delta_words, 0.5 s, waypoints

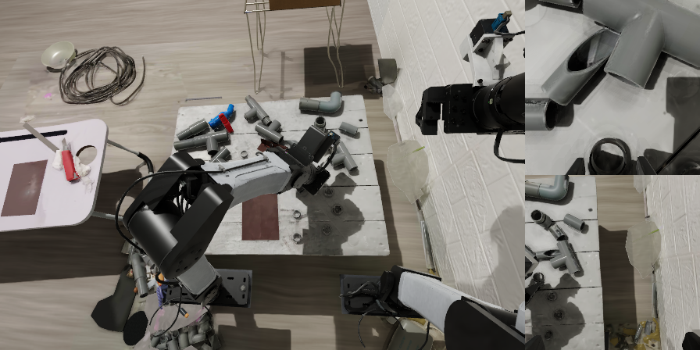R 267 395 260, 1 89 45, 100 1 -5, 95. L 66 678 293, 32 89 33, 71 0 -70, 37. Camera 700, -10 91 40, 99 11 0

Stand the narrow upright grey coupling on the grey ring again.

R right 0 L right 7 up 61 away 7 tipnear 1 cw 10 tipleft 3 open 1
